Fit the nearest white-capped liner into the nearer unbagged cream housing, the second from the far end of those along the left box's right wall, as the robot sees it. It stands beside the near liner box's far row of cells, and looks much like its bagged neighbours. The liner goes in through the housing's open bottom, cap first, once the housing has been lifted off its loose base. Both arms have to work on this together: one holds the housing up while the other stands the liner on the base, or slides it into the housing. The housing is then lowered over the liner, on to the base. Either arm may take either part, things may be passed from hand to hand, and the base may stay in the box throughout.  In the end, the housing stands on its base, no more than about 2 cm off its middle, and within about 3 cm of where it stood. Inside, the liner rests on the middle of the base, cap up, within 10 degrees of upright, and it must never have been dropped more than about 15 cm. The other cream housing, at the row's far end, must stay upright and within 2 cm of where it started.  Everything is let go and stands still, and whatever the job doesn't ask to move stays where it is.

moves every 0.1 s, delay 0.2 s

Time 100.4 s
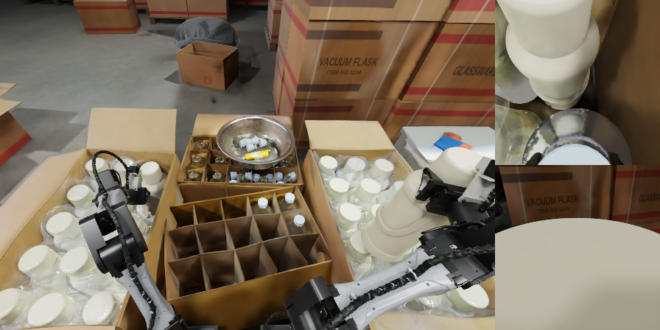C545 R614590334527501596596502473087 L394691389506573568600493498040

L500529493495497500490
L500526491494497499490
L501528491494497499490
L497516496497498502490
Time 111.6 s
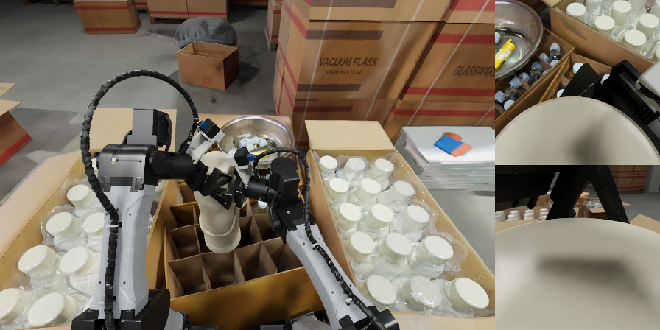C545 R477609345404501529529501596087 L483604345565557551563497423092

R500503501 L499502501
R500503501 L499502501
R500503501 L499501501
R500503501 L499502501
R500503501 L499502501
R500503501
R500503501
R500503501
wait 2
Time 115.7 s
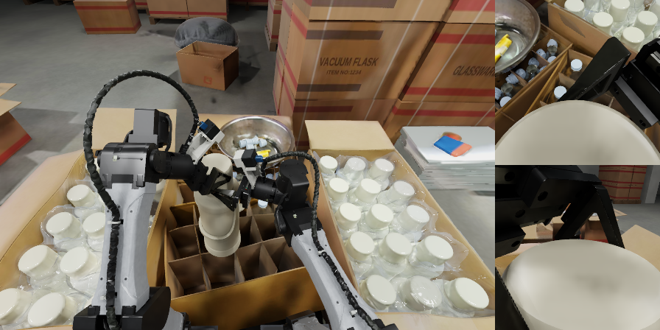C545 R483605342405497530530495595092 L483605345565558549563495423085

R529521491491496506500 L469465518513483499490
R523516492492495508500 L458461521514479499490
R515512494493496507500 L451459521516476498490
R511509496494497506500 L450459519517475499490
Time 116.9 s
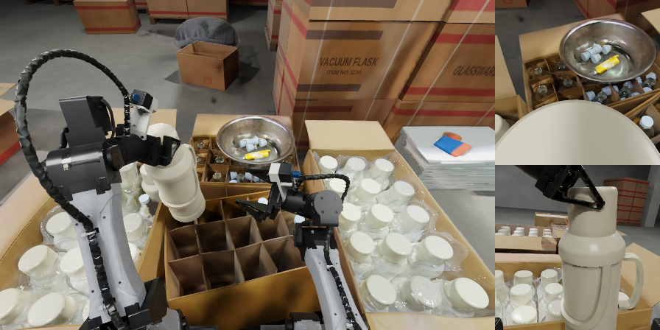C545 R498604334404485525527489596092 L448590357526546585595502470085

R503521512486501501500 L420459508523488504490
R503520512486501501500 L423468508520494504490
R503520512486501502500 L428474505519500503490
R503520512487501502500 L433476503519503504490
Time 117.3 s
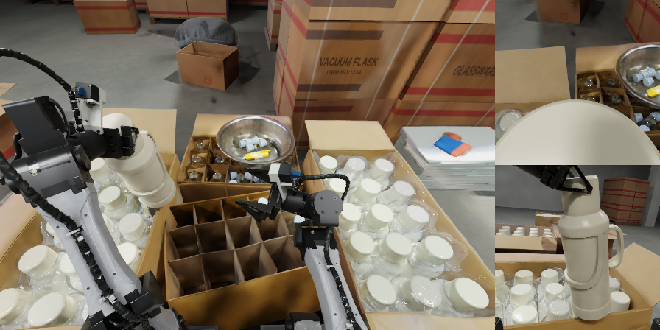C545 R498604334404486525527490596092 L419585358501534594600503498085

R503519512487501501500 L447483506516505504490
R503517511488501501500 L459490511512506505490
R502517511489501501500 L481498515508507505490
R502516511489501501500 L496503518505506506490
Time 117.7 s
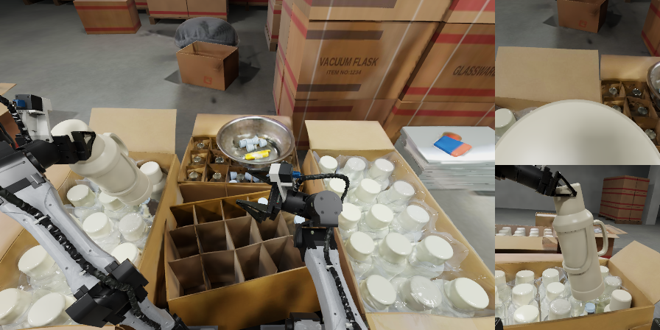C545 R498605335404486525527492596092 L392591359497530595600495505085

R502516511489501501500 L505499514503505506490
R502516511489501501500 L507496513502503506490
R502516511489501501500 L506488509504502507490
R502516511489501501500 L504484505505501508490
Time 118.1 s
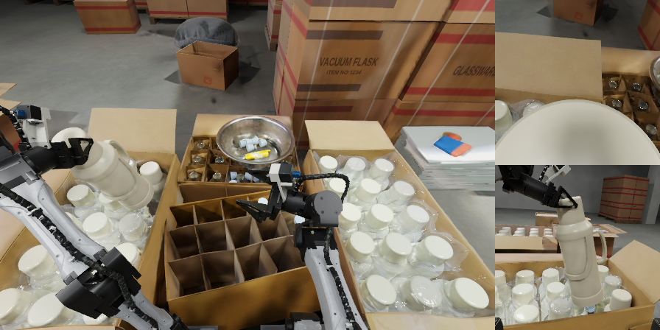C545 R498605335404486525527492596092 L387599363502533594599490502085

R502515510490501501500 L503479502506500509490
R502512508492501501500 L503477501507500509490
R501507505495501501500 L503477501507500508490
R501503503 L504477501507501508490
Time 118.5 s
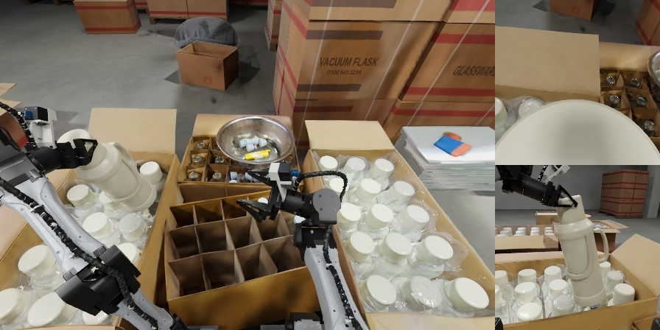C545 R498608336404487527527498596092 L387602364503535594599489501085

R501503502 L504477501507501508490
R501502502 L504477501507501508490
R501502502 L504477501507501508490
R501501502 L504477501507501508490
R501501502 L504477501507501508490
R501501502 L504478501507501507490
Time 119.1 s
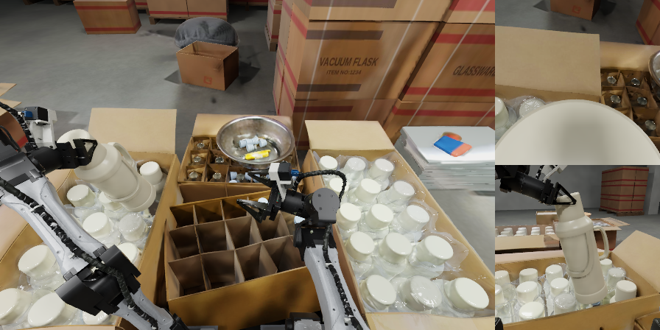C545 R498609337404488527527500596092 L387602364503535594599489501085

R501501502 L503481500506500506490
R501502502 L503485499504500504490
R500501502 L503488497503500503490
R500501502 L504490497502500502490
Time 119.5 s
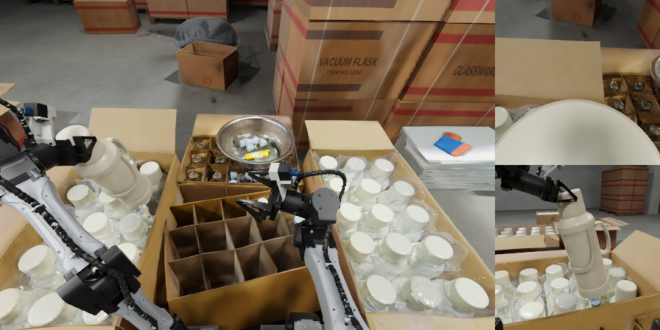C545 R498609337404488527527500596092 L387599366502532595600494500085

L503492497
L504492497
L503492497
L503493497
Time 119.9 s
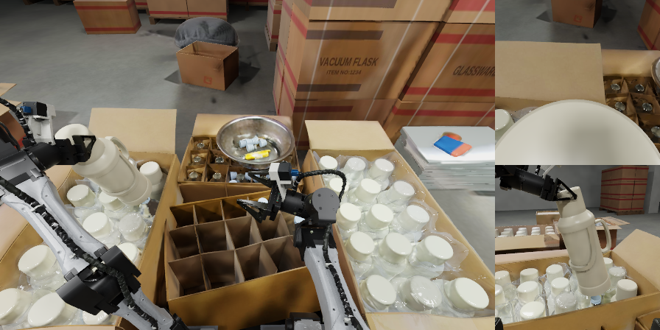C545 R498609337404488527527501596092 L387598366502531595600495500085

L503493497
L503495497
L503495498
L503495498
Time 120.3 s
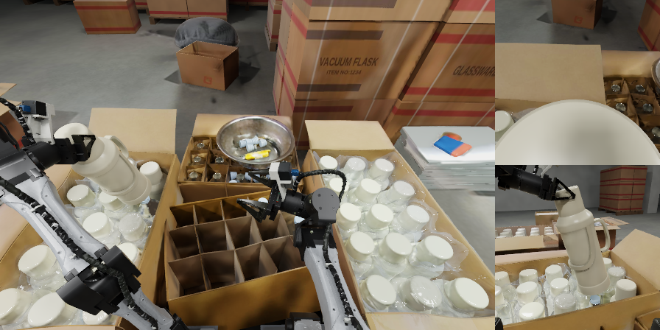C545 R498609337405488528528502596092 L387597365502531595600495500085

L503495497
L503496498
L503496498
L503496498
L503496498
L503496497
L503496498
L502496498
L502502503499500501490
L502507508498500502490
L503520516494500502490
L501533523491499501490
L499547529488499501490
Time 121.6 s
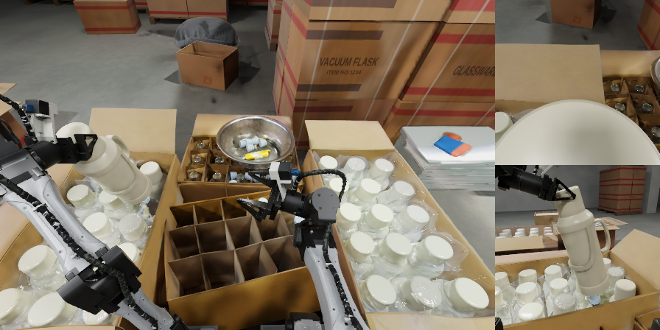C545 R498609338405488528528502596092 L388597367502531595600497499085

L495559533485499499490
L492566533484500499490
L492567531484500499490
L494562525485501500490
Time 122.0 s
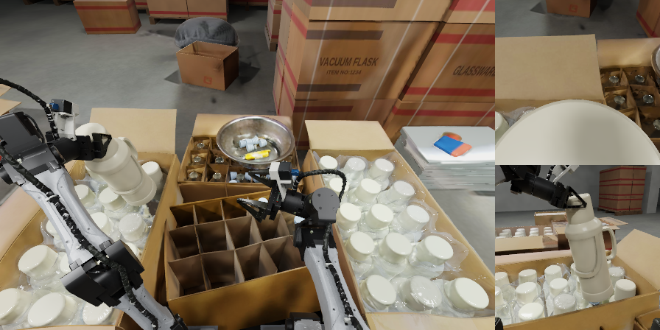C545 R498609338405488528528502596092 L392605375504538592600499496085

L497558521486503500490
L499557518488506500490
L499558516488507499490
L500558514489510499490
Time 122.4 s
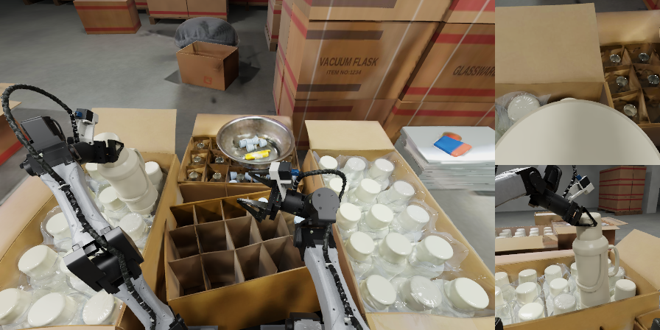C545 R498609338405488528528502596092 L392620383507548587600499493085

L502560512490512499490
L504559510491514498490
L504559508492514498490
L503564505493515498490
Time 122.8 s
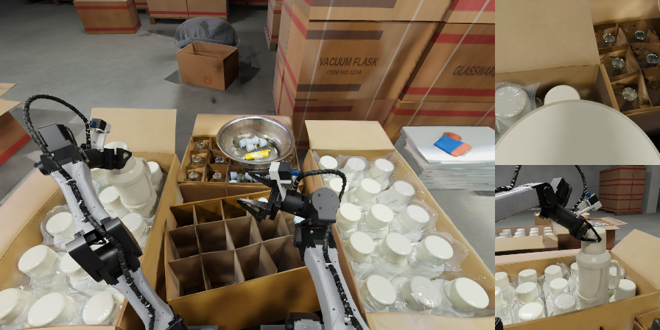C545 R498609338405488528528502596092 L392631388513554583599499485085

L504566503493515498490
L505573500494515497490
L504578498495514496490
L504585496495511496490
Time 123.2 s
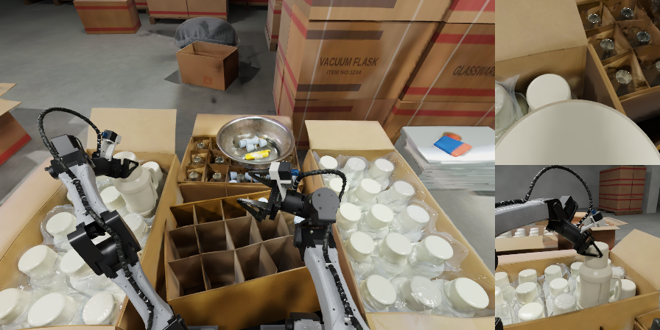C545 R498609338405488528528502596092 L393647391525558577596497471085

L505587496496509495490
L505589495496506494490
L504588495496504494490
L503578495496502495490
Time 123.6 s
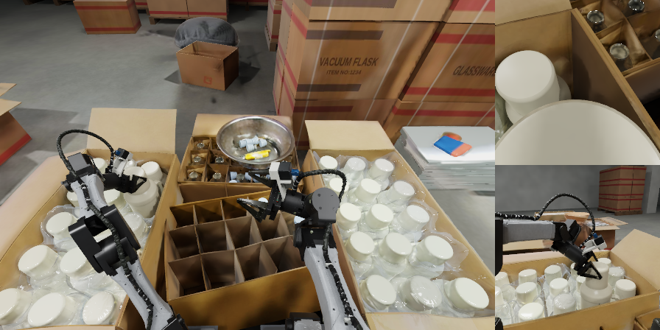C545 R498609338405488528528502596092 L394669391533560573592497460085

L503566495497501495490
L503551495497500496490
L503541495497500496490
L503532494497500496490
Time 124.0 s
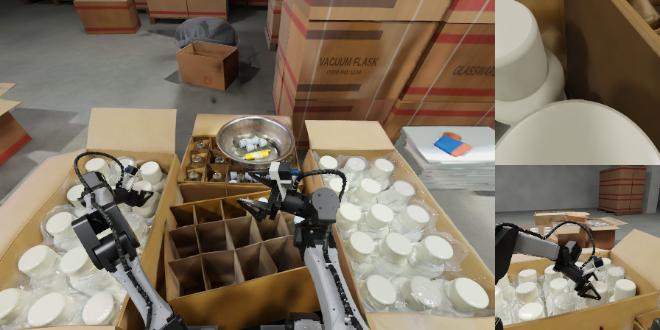C545 R498609338405488528528502596092 L395689391536560571591495458085

L502528493496500495490
L501519493497500496490
L500511495499500497490
L501510495498500497490
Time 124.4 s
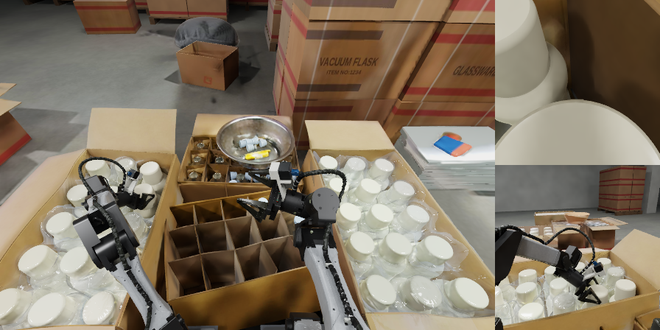C545 R498609338405488528528502596092 L394693392535560572591497458085

L501510495498500497490
L502511495498500497490
L501511494498500497490
L501511494498500497490
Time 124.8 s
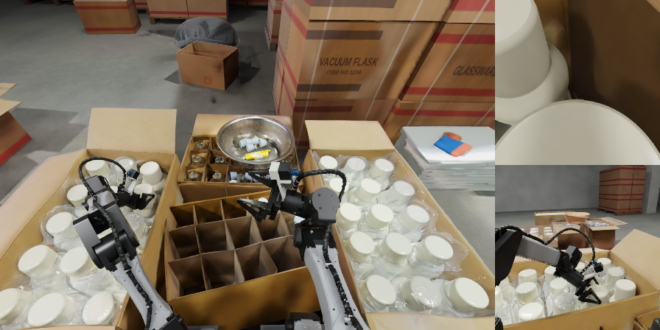C545 R498609338405488528528502596092 L394693392535559573591498458085

L501511494498500497490
L502511495498500497490
L502511495498500497490
L502510495498500497490
L502510495498500497490
L502510495498500497490
L502509495498500497490
L502508496498500497490
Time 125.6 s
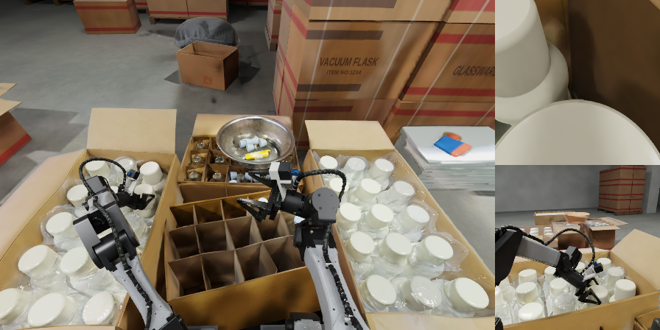C545 R498609338405488528528502596092 L394694392535559573591498458085

L502508496498500497490
L502508495498500497490
L502508495498500497490
L502508496498500497490
L502508496498500497490
L502507496498500497490
L502507496498500497490
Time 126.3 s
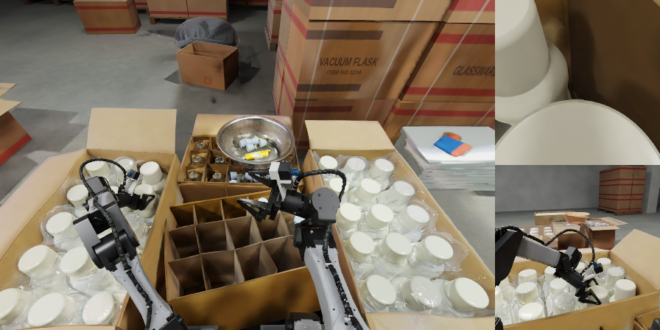C545 R498609338405488528528502596092 L394694392535559573591498458085

L502507496498500497490
L502507496498500497490
L501509494497500496514
L501511492496500496509
L499510486495499496509
L497511480493499496500
L494503472492499496500
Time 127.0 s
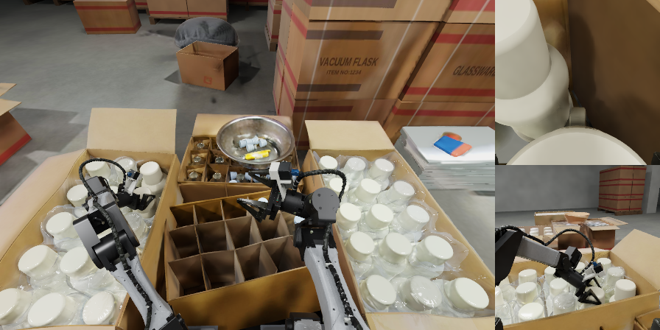C545 R498609338405488528528502596092 L394693392535558573591498458092

L493495466492499496500
L493485463492499496500
L493474463494500497500
L496470468495500497500
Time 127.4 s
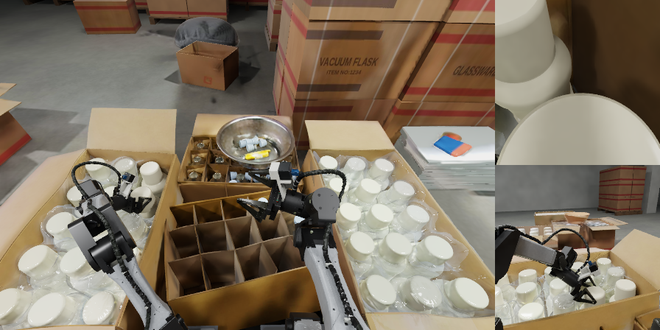C545 R498609338405488528528502596092 L390693387535559573591497459092

L498470474497501498500
L503475481497502497500
L505479485497502497500
L507487487496501496500
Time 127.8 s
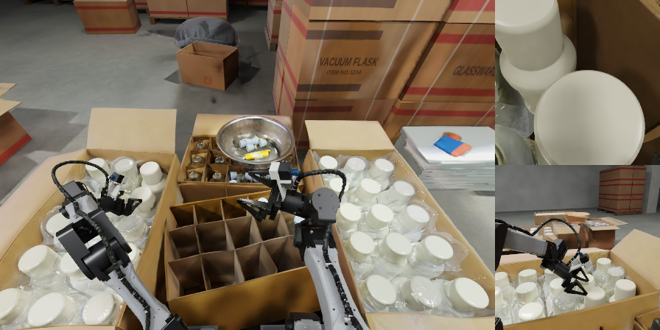C545 R498609338405488528528502596092 L386685380534558574591498459092

L507492488496500496500
L507495489496500496500
L506496490495500497500
L506497489495500497500
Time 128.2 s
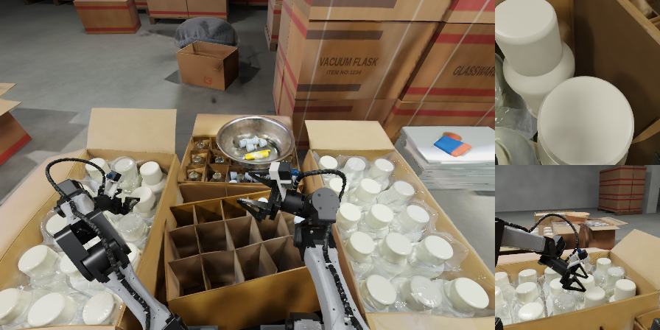C545 R498609338405488528528502596092 L386681380535557574591499458092

L505497490495500497500
L505497490495499497500
L505497491495499497500
L504497491495499497500
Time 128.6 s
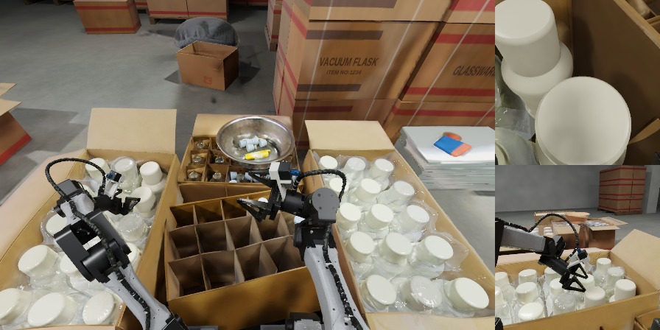C545 R498609338405488528528502596092 L387681379536557574590499457092

L504497491496499497500
L504497491495499497500
L504497491495499497500
L505497491495499497500
L504497491496499497500
L504497491496499497500
L504497491495499497500
L505497491495499497500
L505497491495499497500
L504497491495499497500
L504497491495499497500
L504497491495499497500
L505497491495499497500
L505497491495499497500
L504497491496499497500
L503497492496499498500
L503497492496499498500
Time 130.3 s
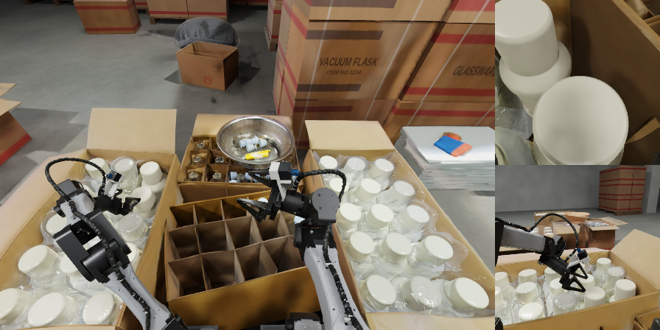C545 R498609338405488528528502596092 L387681379536558573590498457092

L503498492496499498500
L503498492496499498500
L503498492496499498500
L503498492496499498500
L503498492496499498500
L503498494497499498500
L502500496
L501502497
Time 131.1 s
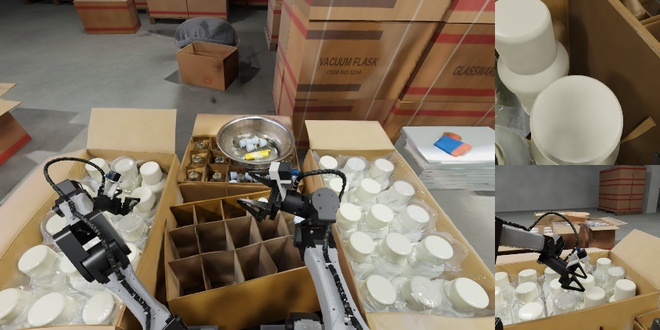C545 R498609338405488528528502596092 L387680378536558573591496458092

L501504498
L500504498
L500504498
L500504498
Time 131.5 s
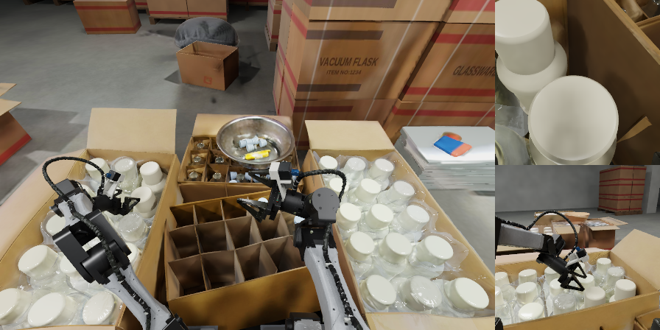C545 R498609338405488528528502596092 L388679377537558573591496458092

L500504499
L500504499
L501504499
L501504499
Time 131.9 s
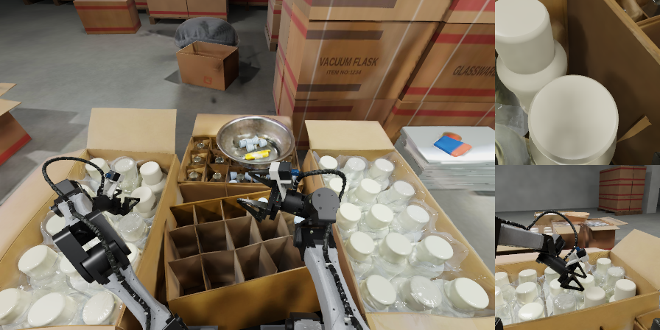C545 R498609338405488528528502596092 L388679377537558573591495458092

L501504499
L501504499
L500504499
L500504499
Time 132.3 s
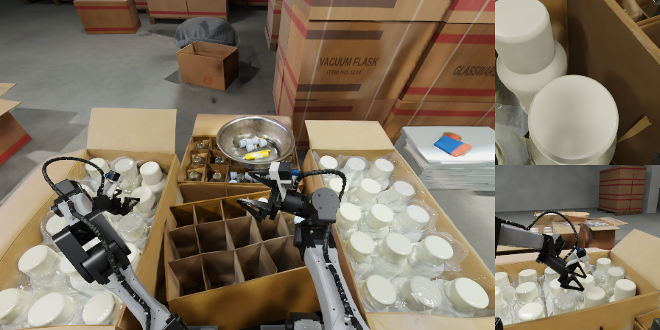C545 R498609338405488528528502596092 L388679377537558573591495458092

done
